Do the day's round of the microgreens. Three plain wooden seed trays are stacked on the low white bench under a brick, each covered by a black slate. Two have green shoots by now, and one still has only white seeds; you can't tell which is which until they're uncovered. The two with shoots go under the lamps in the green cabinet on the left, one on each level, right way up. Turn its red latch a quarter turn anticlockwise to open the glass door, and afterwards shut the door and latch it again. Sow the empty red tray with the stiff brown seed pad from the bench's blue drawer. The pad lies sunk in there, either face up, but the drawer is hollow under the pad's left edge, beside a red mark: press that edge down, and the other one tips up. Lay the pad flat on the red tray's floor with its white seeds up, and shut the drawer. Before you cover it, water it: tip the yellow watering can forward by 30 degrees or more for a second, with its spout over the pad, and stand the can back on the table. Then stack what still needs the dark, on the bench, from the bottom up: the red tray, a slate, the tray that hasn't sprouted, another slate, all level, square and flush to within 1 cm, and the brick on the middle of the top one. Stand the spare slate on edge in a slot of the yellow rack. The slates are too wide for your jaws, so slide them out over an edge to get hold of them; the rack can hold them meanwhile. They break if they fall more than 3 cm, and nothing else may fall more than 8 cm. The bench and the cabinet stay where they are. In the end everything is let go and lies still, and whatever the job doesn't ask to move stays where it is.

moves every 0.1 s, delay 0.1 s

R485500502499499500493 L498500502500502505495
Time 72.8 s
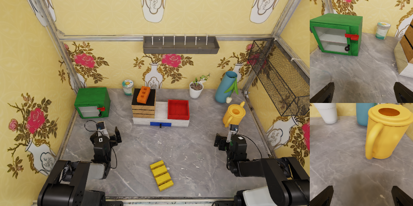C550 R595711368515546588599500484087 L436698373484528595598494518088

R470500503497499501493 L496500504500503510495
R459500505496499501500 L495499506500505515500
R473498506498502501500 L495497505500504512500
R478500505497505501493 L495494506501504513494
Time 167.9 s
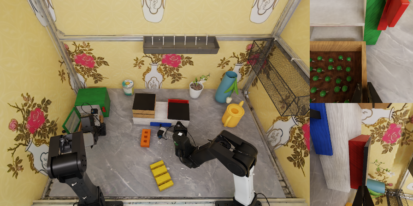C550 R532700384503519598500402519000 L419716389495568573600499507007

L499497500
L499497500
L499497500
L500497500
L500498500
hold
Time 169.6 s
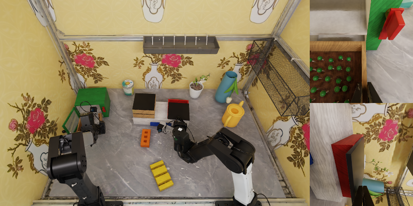C550 R532697391507515599506401514000 L418713391493566575600501509007

R499512509 L500506499
R500512509498501498500 L500506499
R500512511498502498500 L501505499
R500512511498502498500 L501505499
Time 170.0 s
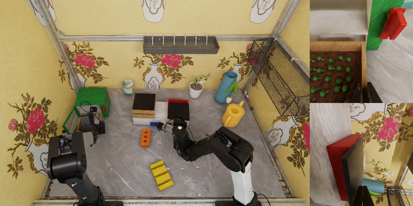C550 R532696393508514599507401513000 L418714391493566575600501509007

R500514508498501498500 L501504500
R501516504497501497500 L501503500
R501516502497501497500
R500515502497500497500
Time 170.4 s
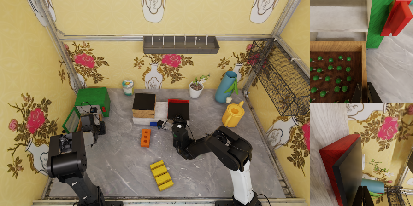C550 R532696394509514599507401513000 L418715391493567574600501509007

R500514502497500497500
R500514502497500497500
R500512502497500498500
R500508502
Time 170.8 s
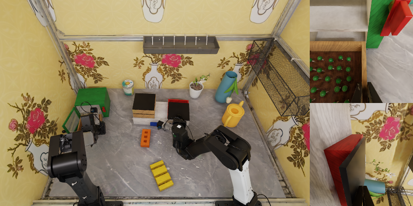C550 R532698395509515599506401514000 L418715391493567574600501509007

R501506501
R501506500
R501506499
R500506499
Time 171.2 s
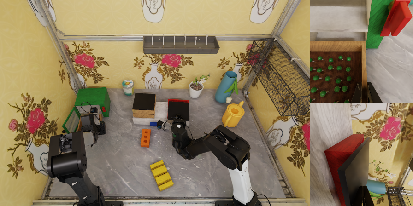C550 R532699395509515598506401514000 L418715391493567574600501509007

R500505499
R501505499
R501505499
R501505499
R501505499
R501505499
R501505499
R501505499
R501505499
R500495495 L499502504499500500494
R498485491499499499500 L499504507497499500494
R498481485 L498505515
R498479481 L498506518497499499494
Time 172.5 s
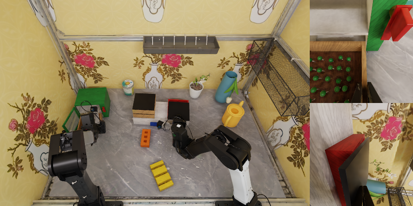C550 R533699394510518598504402518000 L418714395493566574600501509007

R497477474503500502500 L498507519497500499494
R497474470505501504500 L498508518497499499494
R496476468506500504500 L499507516501500500494
R497475469506499505500 L500505514505500500494
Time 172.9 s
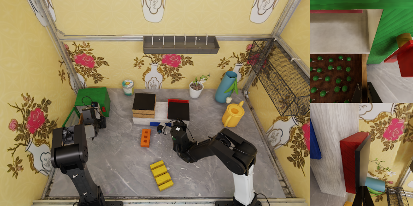C550 R532700386509521597500402521000 L417715402493566575600501509007

R493478475506494504514 L500505508510500501494
R489479480506489504506 L499503506514500501494
R492482495506492505500 L500505500509500500494
R494483508507496506500 L499508496502500500494
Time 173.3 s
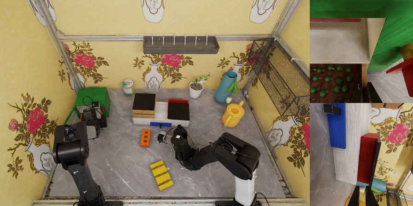C550 R532705378503527596493404527003 L417717404492559581600501509007

R494477517509500508500 L499504497500499500514
R495477521510502508500 L499504496499500500510
R493473521511502509500 L500496485498500499508
R491469520511502510500 L502490473495500499500
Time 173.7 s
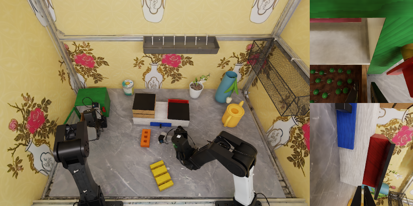C550 R533708382505527596493404527003 L417715404492556582600501509017

R492469515511502509500 L499486463496501499500
R494471510510502508500 L496485460497502500500
R495473506509502507500 L486495457500504500516
R495472505509501507500 L479504454502505501516
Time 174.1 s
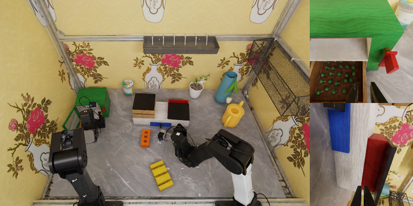C550 R533707384506526596494404527003 L414706396491552585600502509028

R495472505509501507500 L476512454502506501525
R495472505509501507500 L478511459504506501517
R495472505509501507500 L489506473504507501509
R495472505509501507500 L496513482502506500500
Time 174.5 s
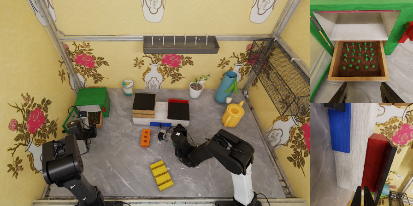C550 R533707384506526596494404526003 L404709385491549587600502509048

R495472505509501507500 L500518489500505499500
R495474505508501507500 L499527489497503498500
R497479503507501506500 L498531486494501497500
R498484502505500504500 L502529489494501497500
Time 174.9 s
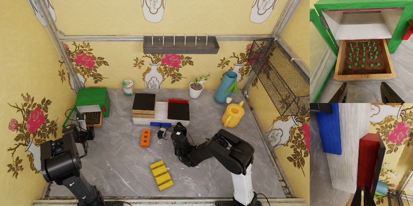C550 R532703385506522597498402522003 L403712385492547588600502508048

R499489501503500503500 L504525493495501498500
R500494500 L504525494495501498500
L505524495494500497500
L503521496495500498500
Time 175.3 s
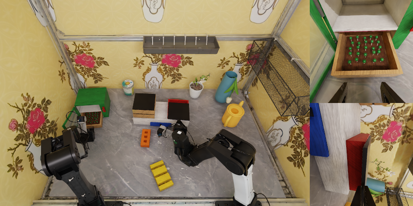C550 R532700386506518598501402518003 L403716385492549587600502508048

R500503499 L503519498495500498500
R500503499 L503518499496500498500
R500503500 L504515496496500498500
R501503500 L504514493496500497500
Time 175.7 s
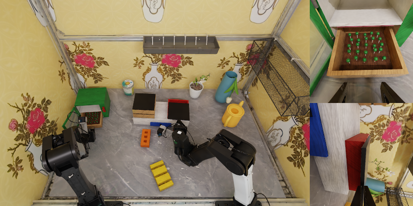C550 R532700386506518598501402518003 L403719387492549587600502508048

R501503500 L504512493496500497500
R500503499 L504513492495500497500
R500503499 L504513492495500497500
R500503499 L504514492495500497500
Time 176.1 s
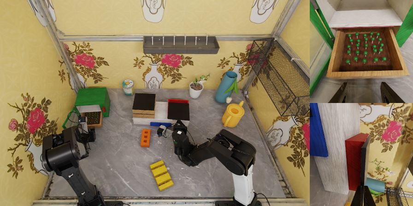C550 R532700386506518598501402518003 L403718387492549587600503508048

R500503500 L504514492495500497500
R500503500 L504513492495500497500
R500502500 L504512492495500497500
L504510493496500497500
L503508494497500498500
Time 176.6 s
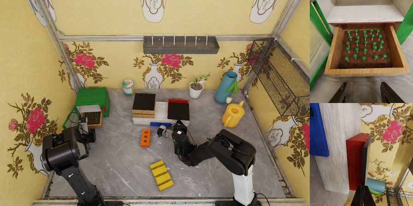C550 R532700386506519598501402519003 L403720386493551586600502508048

L502505496
L501502498
hold
hold
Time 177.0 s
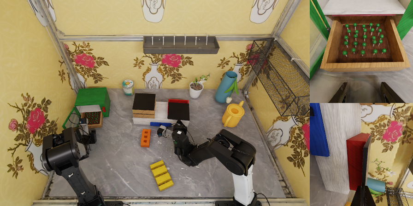C550 R532700386506519598501402519003 L404722385493553584600500508048

hold
R499501503 L500500507502501499500
R499502507500501500500 L499500514503501499500
R499502510 L498498522505501500500
R499502513501502501500 L497494529507501500500
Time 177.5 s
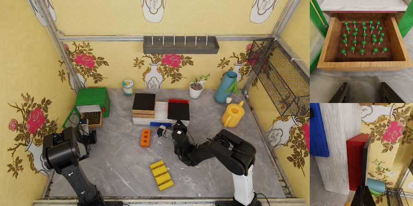C550 R532699387506518598501402518003 L403723387494552585600499508048

R500505514501503500500 L499493530508501501500
R501507513 L499493531508501501500
R501506513500503500500 L499492532509501501500
R502504514501503500500 L498491533509500501500
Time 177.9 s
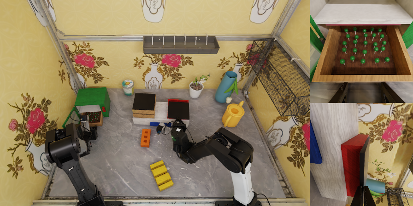C550 R532700390508518598503402517003 L403723395495547588600499506048

R502504514501503500500 L497491531509500501500
R502506512 L497491528509500501500
R502505510500503500500 L497491524508499502500
R502504508 L497491518506499502500
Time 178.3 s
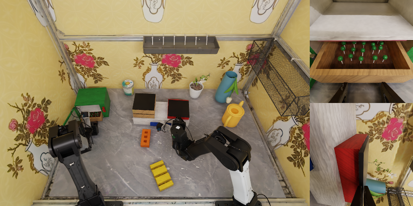C550 R532700393510517598504401517003 L403723402496542591600498506048

R501504506 L498491516506499502500
R502505504 L497490516506499502500
R502506503 L497490518506499502500
R502506503 L497490518506499502500
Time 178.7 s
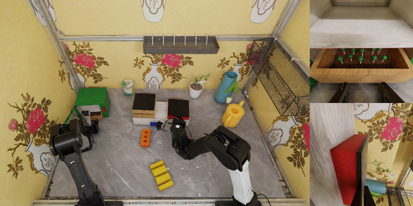C550 R532699394510517598504401516003 L403723405495540592600498506048

R502506503 L497490517506499502500
R502505503 L497490516506499502500
R502503502 L497490513505499502500
R502503500 L497490511505500502500
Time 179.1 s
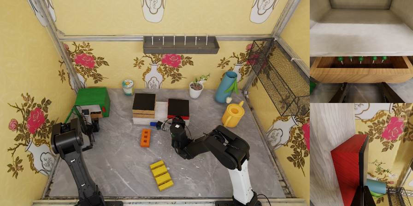C550 R532700395511517598504401516003 L403723407495538592600498506048

R502503500 L497490509504500502500
R502503499 L497490509504500502500
R502503499 L498490509504500502500
R502503500 L498490509504500502500
R502503499 L498491507504500502500
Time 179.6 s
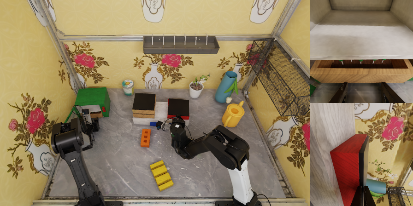C550 R532700395511516598505401516003 L402722408495537593600498506048

R501503499 L499493505503500502500
R501502499 L499495503
R501503499 L500497502
R501502499 L500498501
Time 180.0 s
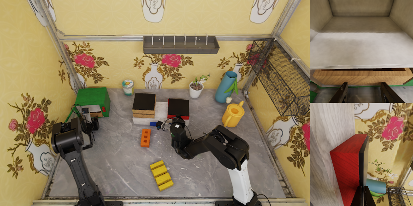C550 R532700395511516598505401516003 L402720409495535594600499506048

R501502500
R501502500
R501502499
R501502499
R498500488500499499500 L500495486
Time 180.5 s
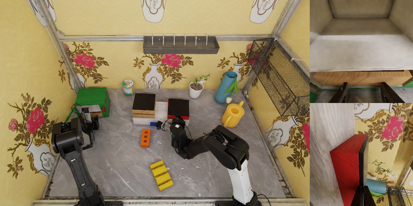C550 R532700395511516598505401516003 L402720409495534594600499506048

R494498476 L500489472499499500500
R492496471500497500500 L501487465
R478483477504492503510 L508473468499500500500
R468469486509487506510 L513463474500502500500
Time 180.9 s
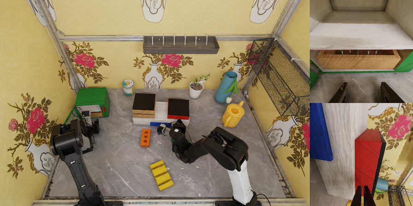C550 R532706388511521597498402521009 L405717401494536593600498507048

R467461493511487508506 L517466476498503500500
R461458495512483508512 L524470479495503499500
R456458497513481508512 L531478481491504497500
R452458498513479508506 L536482482488504496500
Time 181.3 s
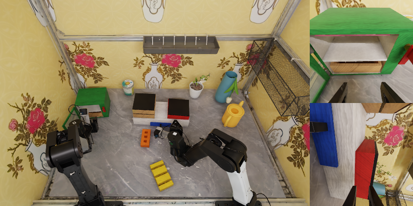C550 R526703387502517598497402517023 L410705397496534594600499504048

R450457499513478508512 L535485485486503496500
R448459501513478507512 L535489487485502496500
R449462500513478506507 L534491491485501495500
R457468508511482505500 L533488496486500495495
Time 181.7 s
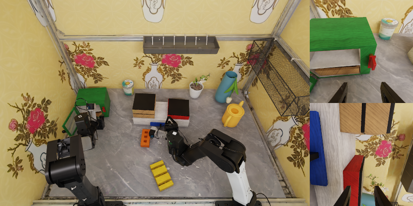C550 R515698388487510599498401510035 L423697396503541591600498498048

R465471515510486505500 L532486499487499496495
R471472521509489506500 L532485500487499496500
R478474515508491505500 L520492496489498497500
R485477507506493504500 L519491495489498497500
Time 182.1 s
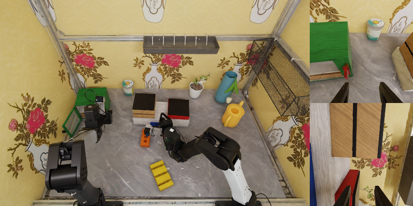C550 R509695395480506598499400506035 L436690399507549587600495494044

R487479499505493503500 L522489496489498497500
R487480498505494503500 L529481500489499497500
R487479498505494503500 L523484499492499497500
R487479497506494504500 L521488498491499497500
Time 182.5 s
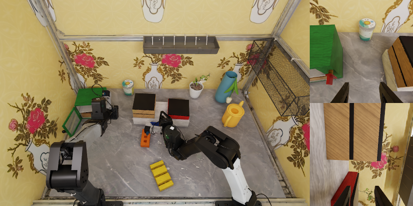C550 R508695395478506597499400506035 L446683402510553584599493492044

R490480498505496504500 L521494497488498497496
R493481499505497504500 L527489501487499498496
R495484499504498503500 L533490507487500498495
R497487498503499503500 L531497509486500498500
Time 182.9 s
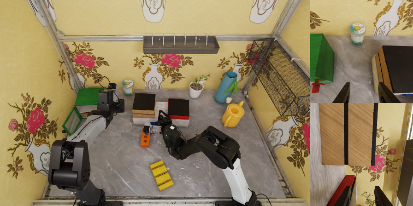C550 R506693395475503597500400504035 L455676406513556582599491490040

R498491498 L526505509485499498500
R499493499 L523510511484499498500
R500494499 L519511511485499499500
R501495500 L516511510487499499500
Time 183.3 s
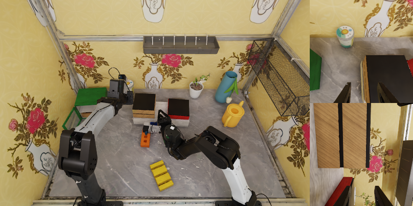C550 R505692395474502597501400502035 L466675415516563576599488489038

R501495500 L512511505488499499500
R501497500 L506511499490499500500
L502514496490499500500
L499517493491499501500
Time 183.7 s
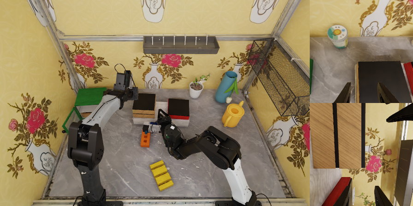C550 R506690395474501597502400502035 L470676418517568572599487489038

L499519494491499501500
L499518494492499501500
L500516495493499500500
L500513495493499500500
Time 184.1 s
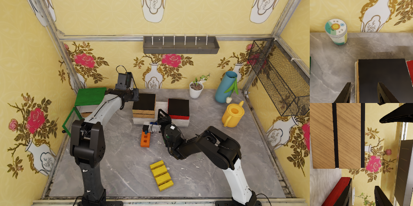C550 R505690395474501597502400502035 L470681418516571569599487489038

L500512495494499500500
L500511495494499500500
L499509494495499500500
L499507494495499500500
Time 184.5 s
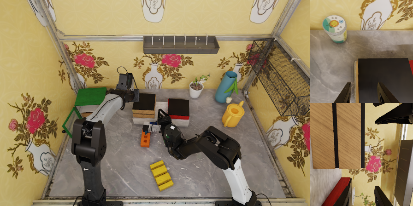C550 R505690395474501597502400502035 L470683418516572568599487490038

L498505494496499500500
L498505494496499500500
L498505494496499500500
L498505494496499500500
L499504495496499500500
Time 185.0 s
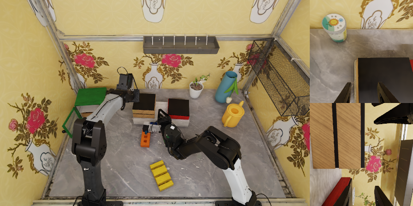C550 R505690395474501597502400502035 L470683417516573566599487491038

L499503496
L499502498
L499502499
hold
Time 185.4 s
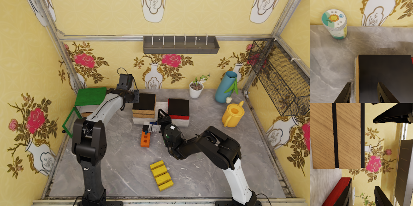C550 R505690395474501597502400502035 L470684416516575565599487491038

hold
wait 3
R498503506499499499500 L496506499498500501500
R496503511 L492512497497499501500
R496503511499499499500 L492512496496499501500
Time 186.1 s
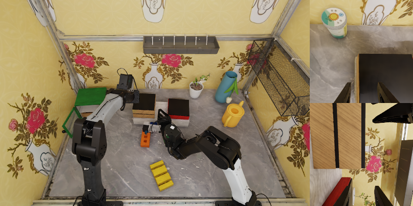C550 R505690395474501596502400502035 L470685416515575564599487492038

R496506513 L494514496496499501500
R497512513497499498500 L495517496495499501500
R498514515497500497500 L495518497495499501500
R499517514497500497500 L495515497496499501500
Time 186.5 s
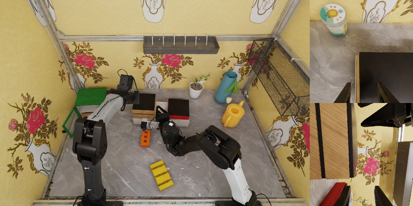C550 R502685399473499596504400500035 L470688416515577562599487492038

R499520513497500497500 L495509497
R500521512497500497500 L495505497
R500518513497500498500 L495504497
R500517511497500498500 L495504497
